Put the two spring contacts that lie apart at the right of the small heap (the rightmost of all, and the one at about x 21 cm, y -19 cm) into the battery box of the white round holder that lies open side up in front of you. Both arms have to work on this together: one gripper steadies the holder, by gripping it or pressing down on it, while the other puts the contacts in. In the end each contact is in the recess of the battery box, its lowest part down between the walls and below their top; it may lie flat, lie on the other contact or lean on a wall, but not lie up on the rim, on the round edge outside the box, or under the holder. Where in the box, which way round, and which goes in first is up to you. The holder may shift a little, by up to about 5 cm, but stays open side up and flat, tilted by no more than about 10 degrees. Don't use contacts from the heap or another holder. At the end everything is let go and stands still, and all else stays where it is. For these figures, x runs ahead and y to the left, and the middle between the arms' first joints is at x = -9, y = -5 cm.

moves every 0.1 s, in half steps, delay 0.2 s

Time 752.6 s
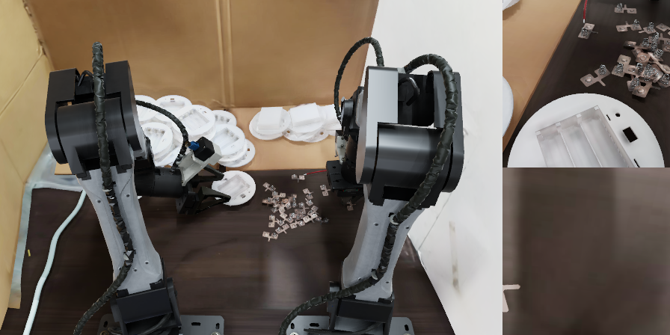C550 R546681381499600506600501510013 L484674387587543525527501404055

R500518496497500499495 L492520498494498510500
R500518496497500499495 L492522498494498510500
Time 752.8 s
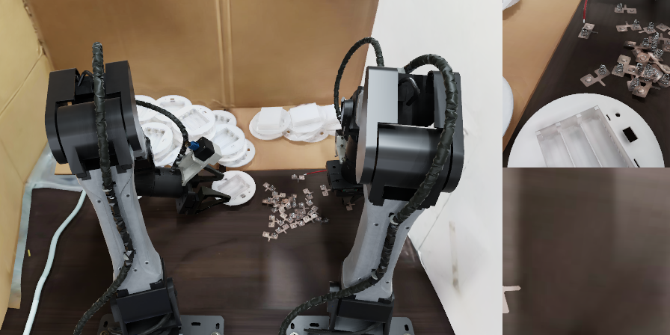C550 R546681382499600506600501510010 L484674387587543525527501404055

R501518495497500499495 L491522496494498510500
R501518495497500499495 L491522496494498510500
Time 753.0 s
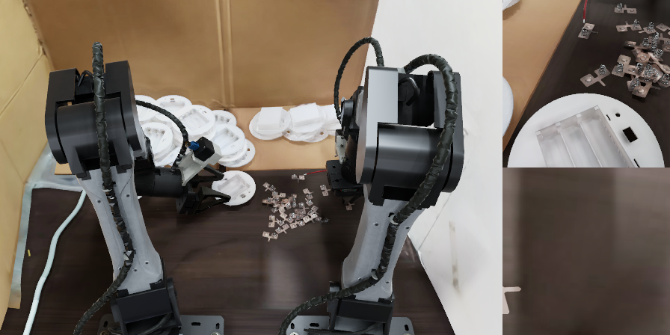C550 R546681382499600506600501510010 L484674387587543525527501404055

R501518495497500499507 L492522498494498510500
R501518495 L492522498494498510500
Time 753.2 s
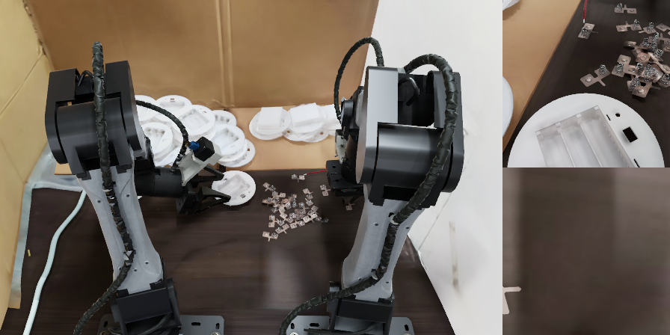C550 R546681382499600506600501510010 L484674387587543525527501404055

R501518495 L491522496494498510500
R501518495 L489522497494498510500
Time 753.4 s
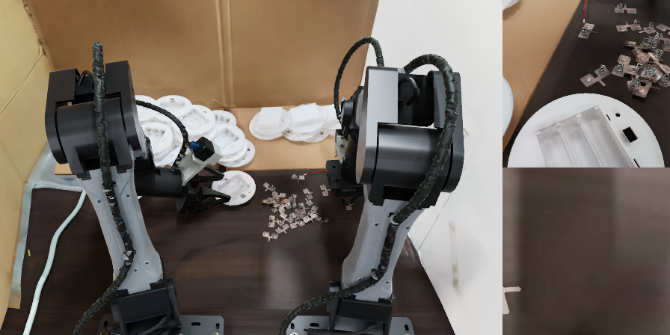C550 R546681382499600506600501510010 L484674387587543525527501404055

R501518495 L491522496494498510500
R500518496 L492522498494498510500
R500518496 L492522498494498510500
R500518496 L492520498494498510500
R501518495 L489520497494498510500
R501518495 L489520497494498510500
R501518495 L492520498494498510500
R501518495 L492522498494498510500
R500518496 L492522498494498510500
R500518496 L489520497494498510500
R501518495 L491520496494498510500
R501518495 L492520498494498510500
R501518495 L492522498494498510500
R500518496 L492520498494498510500
R500518496 L489520497494498510500
R501518495 L489520497494498510500
R501518495 L491520496494498510500
R501518495 L492520498494498510500
R500518496 L492520498494498510500
R500518496 L492520498494498510500
R501518495 L491522496494498510500
R501518495 L491522496494498510500
R501496495 L489522497494498510500
R500474496 L491524496494498510500
R489448497499500503500 L492524498494498510500
R479420503501498506500 L492524498494498510500
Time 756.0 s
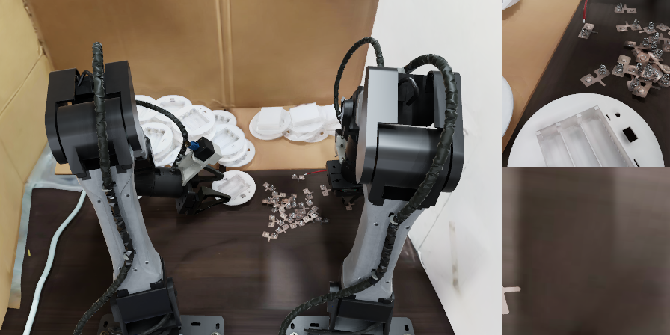C550 R546680381498600504599501510010 L484674387587543525527501404055

R471404514508496509500 L491524496494498510500
R446420518511492515500 L491524496494498510500
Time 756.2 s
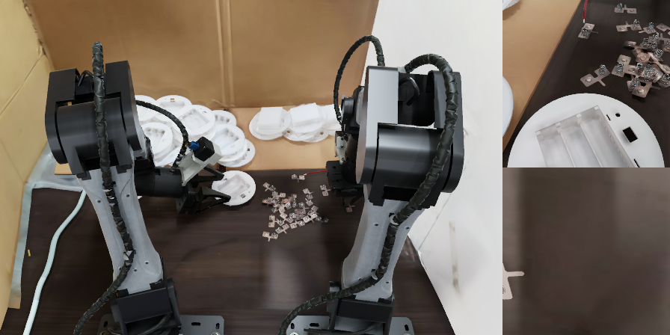C550 R545675381497600504599503511010 L484674387587543525527501404055

R424448512509490523500 L491524496494498510500
R406468509507488528500 L491524496494498510500
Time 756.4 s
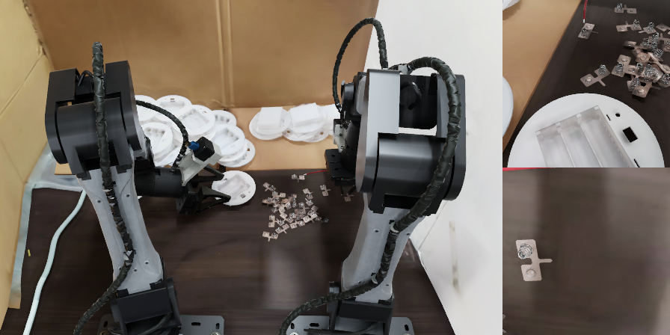C550 R541670383494600507599505514010 L484674387587543525527501404055

R432476510506494522500 L492524498494498510500
R429476518511496523500 L492524498494498510500
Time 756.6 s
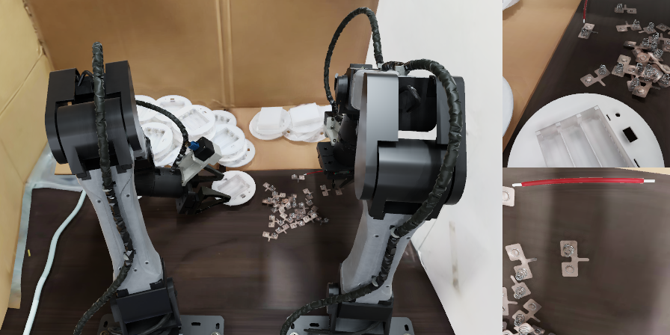C550 R534669382487599505598512519010 L484674387587543525527501404055

R423476524512496525500 L494522497496498509500
R406476529514492529500 L491522496496498509500
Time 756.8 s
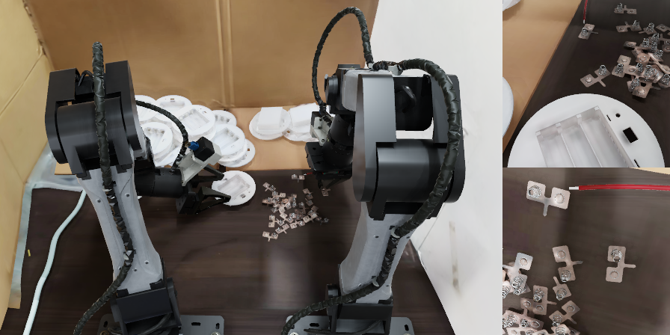C550 R531669382484599505597515520010 L484674387587542525527501404055

R428478528514494524500 L491522496496498509500
R428478530515494526500 L493522495494500510500
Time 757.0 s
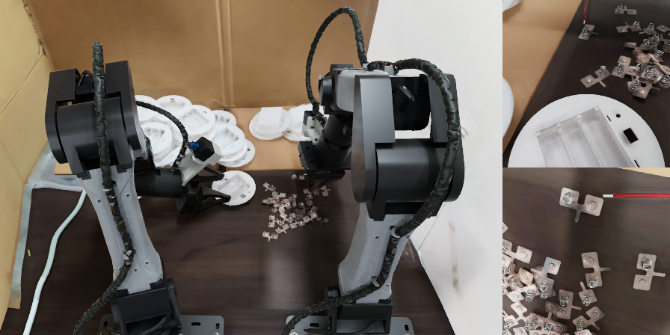C550 R524668383478597506595521523010 L484674387587542525527501404055

R422482533514494529500 L493522495493500508500
R404482535515492530500 L493522495494500510500
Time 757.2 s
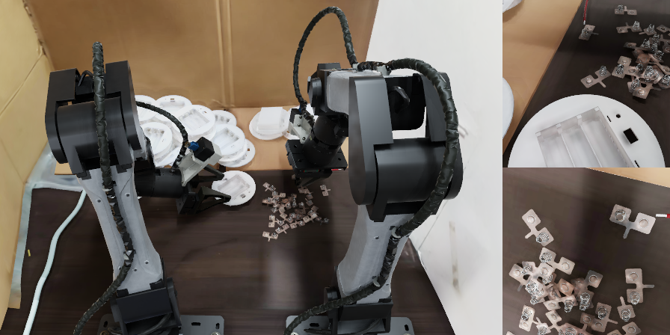C550 R520668383472596507593525526010 L484674387587542525527501404055

R425486530512494525500 L493522495494500510500
R423486531512494525500 L493522495494500510500
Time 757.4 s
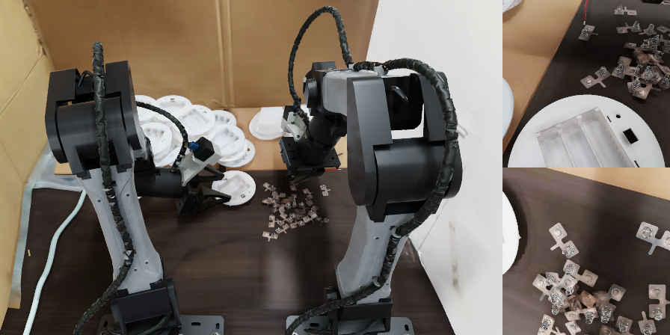C550 R513667385466594508591530529010 L484674387587541525527501404055

R420486533512494528500 L493522495494500510500
R403488533514492531500 L493522495494500510500
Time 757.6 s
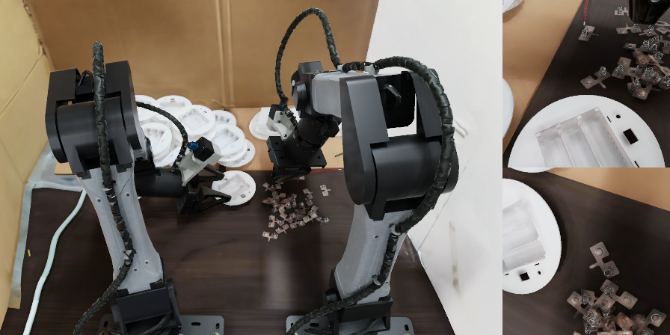C550 R507667385460591508588536532010 L484674387587541525527501404055

R422486529513494527500 L493522495494500510500
R426496531512496525500 L493522495494500510500
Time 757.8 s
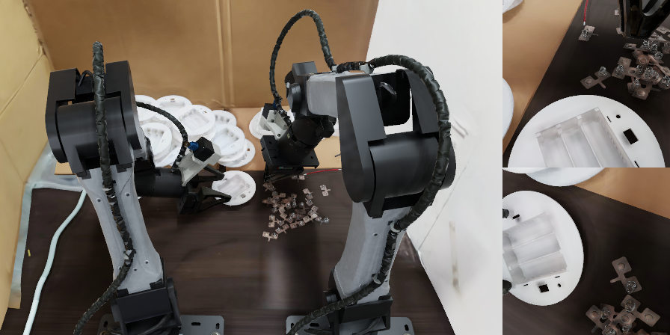C550 R501668386454589507584540536010 L484674387587541525527501404055

R425510530512496525500 L493522495494500510500
R432528523509496520500 L491522496494500510500
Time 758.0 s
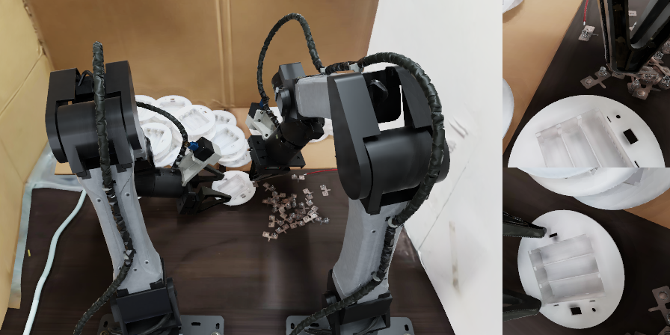C550 R497667387451587509582543537010 L484674387587541525527501404055

R444538514506498515500 L493522495494500510500
R464530518506502510500 L493522495494500510500
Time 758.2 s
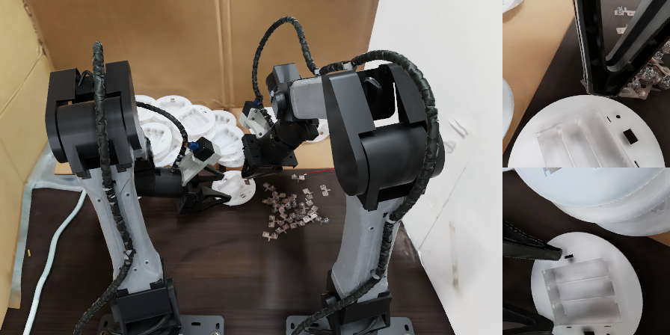C550 R491671388447584507579546540010 L484674387588541525527501404055

R473522521508504509500 L491522496494500510500
R479514519509502508500 L491522496494500510500
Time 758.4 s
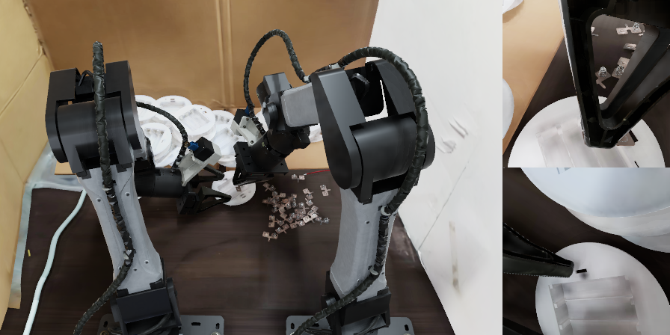C550 R490674388446584507579547539010 L484674387588541525527501404055

R483510514508502507500 L491522496494500510500
R485508513506502506500 L491522496494498510500
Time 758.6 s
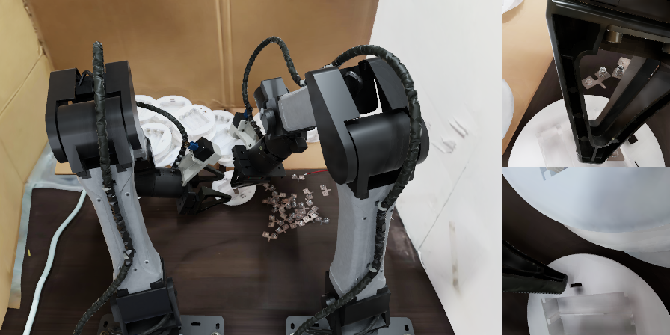C550 R489676389446584508579547539010 L484674387588541525527501404055

R486506512506502506500 L491522496494498510500
R487502510505502504514 L493522495493498511500
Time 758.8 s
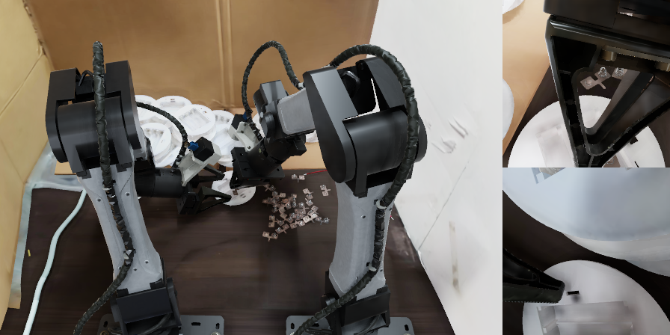C550 R488677389445583509579547540010 L484674387588541525527501404055

R488498507505500504508 L491522496495498512500
R489496509 L491522496495500512500
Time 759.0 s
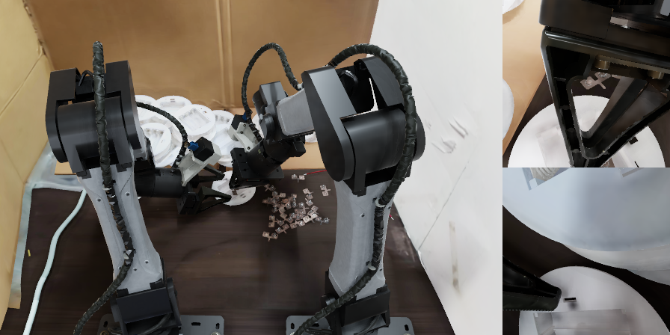C550 R488678389445583509579548540017 L484674387588541525527501404055

R491498508 L491522496495500512500
R491498508 L491522496493498511500
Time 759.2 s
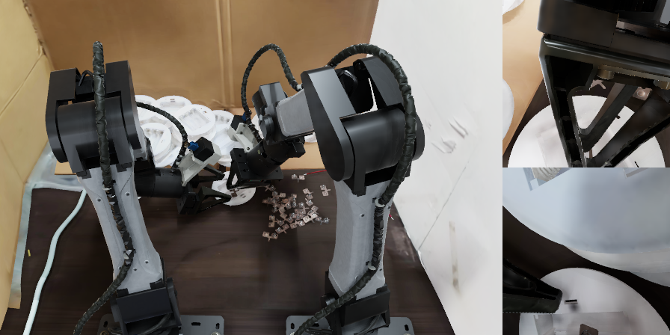C550 R488678389445583509578548540018 L484674387588541525527501404055

R491498508 L491522496493498511500
R491496508 L491522496493498511500
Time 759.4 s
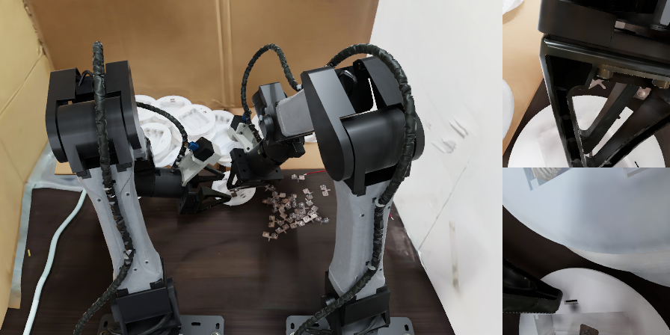C550 R488678389445583509578548540018 L484674387588541525527501404055

R500476507 L491522496495500512500
R507456505 L491522496495500512500
R528434505502504499500 L491522496493498511500
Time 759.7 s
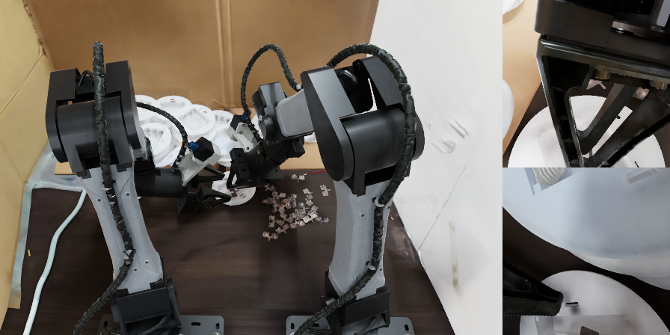C550 R488678389445583509578548540018 L484674387588541525527501404055

R543410510503506494500 L491522496493498511500
R550404515505506493500 L491522496493498511500
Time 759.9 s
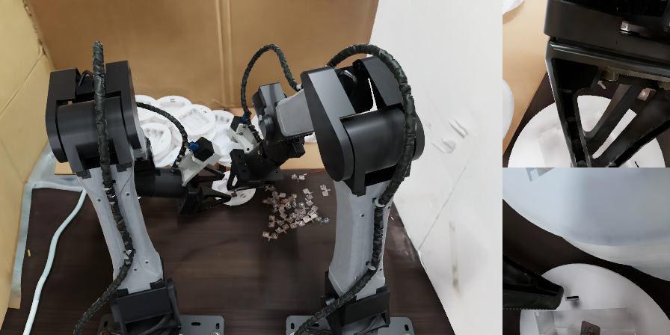C550 R489677388446584507579548538018 L484674387588541525527501404055

R569424511502508480504 L491522496495500512500
R585452499496510470500 L491522496495500512500
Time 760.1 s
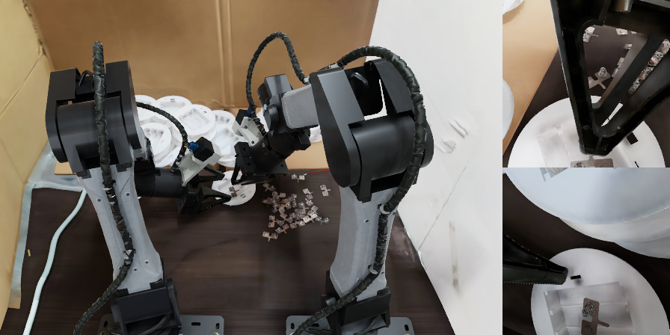C550 R492669390446584510580547537018 L484674387588541525527501404055

R578472494495510471500 L491522496493498511500
R585478495494512466500 L491522496493498511500
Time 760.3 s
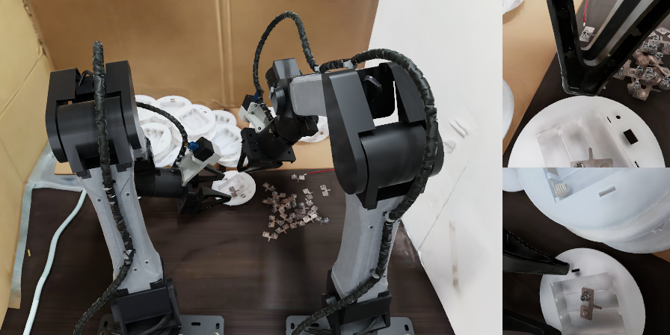C550 R498665391452587510584542534021 L484674387588541525527501404055

R591476498497514463500 L491522496493498511500
R575472502500512468500 L491522496495500512500
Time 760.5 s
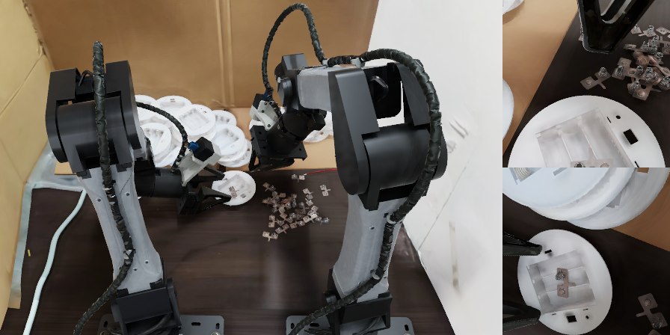C550 R504666389458591508588538530021 L484674387588541525527501404055

R584470505501512465507 L491522496495500512500
R590472503500512461507 L491522496493498511500
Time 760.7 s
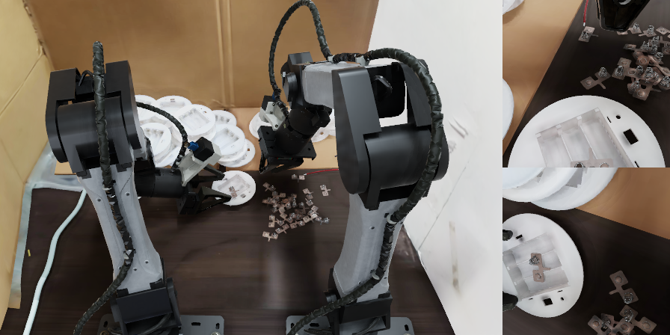C550 R509665389466594507591531526023 L484674387588541525527501404055

R579472505502510467500 L491522496493498511500
R585476504501512465500 L491522496493498511500
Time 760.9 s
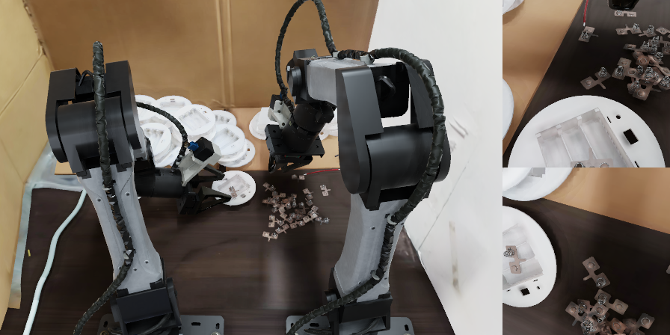C550 R515664389473596507594525523028 L484674387588541525527501404055

R586480501498512464500 L491522496495500512500
R580480502500512468500 L491522496495500512500
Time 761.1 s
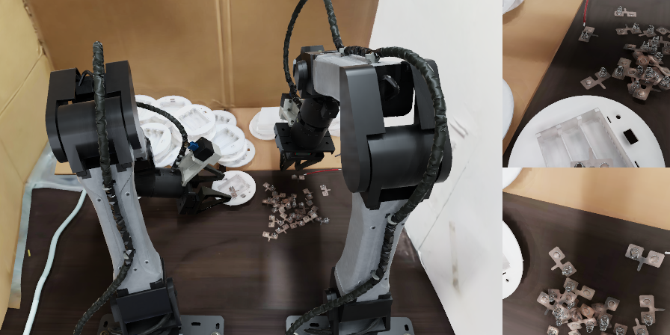C550 R518664389478597506596520521028 L484674387588541525527501404055

R571494503500510472506 L491522496493498511500
R559506503500506477506 L491522496493498511500
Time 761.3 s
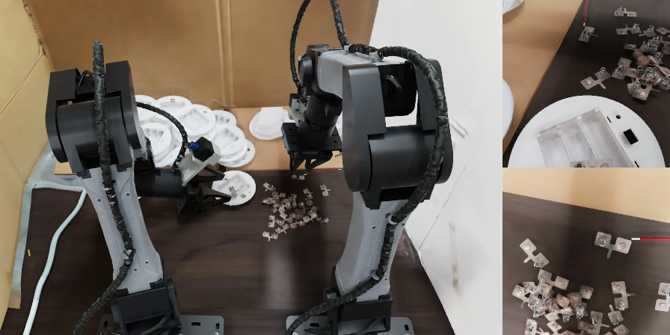C550 R525664389487599506598512516029 L484674387588541525527501404055

R550514503500504479500 L491522496493498511500
R545520502499504482500 L491522496495500512500
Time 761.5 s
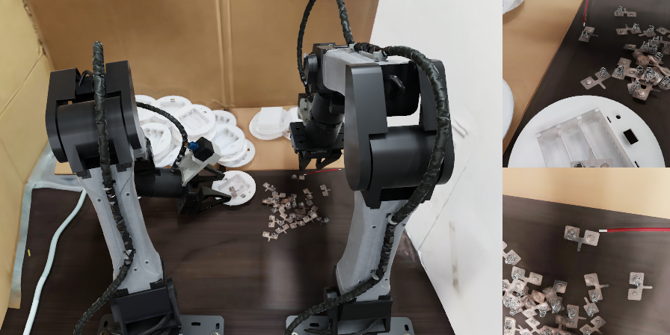C550 R528664389491599506599508515033 L484674387588541525527501404055

R538520501498504485500 L491522496495500512500
R531520501500502488500 L491522496493498511500
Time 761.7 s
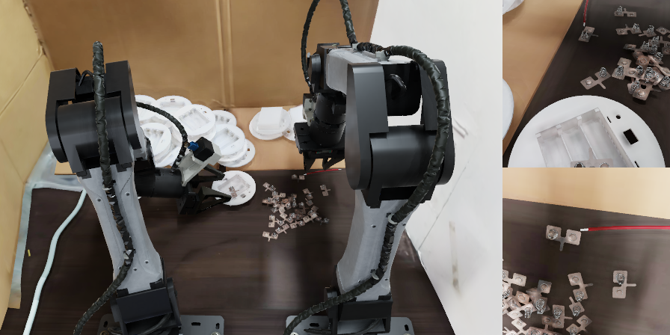C550 R530665389494600505599506514033 L484674387588541525527501404055

R525518504502500492500 L491522496493498511500
R521518504503500494500 L491522496493498511500
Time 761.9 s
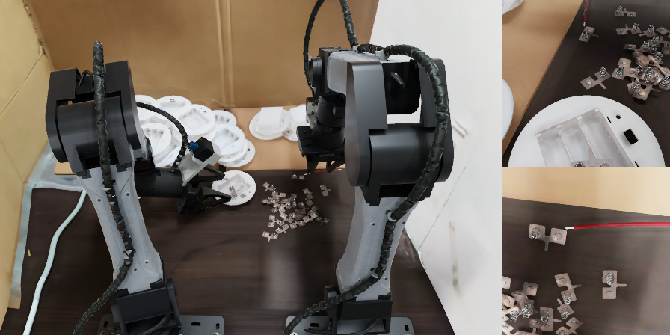C550 R531666389495600504599504513033 L484674387588541525527501404055

R521518504503500494500 L491522496495500512500
R519518505503500494500 L491522496495500512500
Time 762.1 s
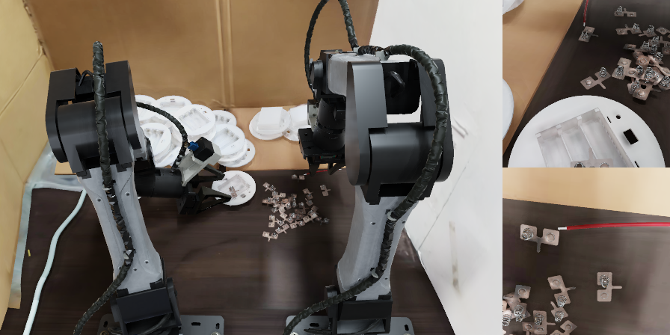C550 R532668389495600504599504513033 L484674387588541525527501404055

R516514504501500495500 L491522496493498511500
R516510504501502495500 L491522496493498511500
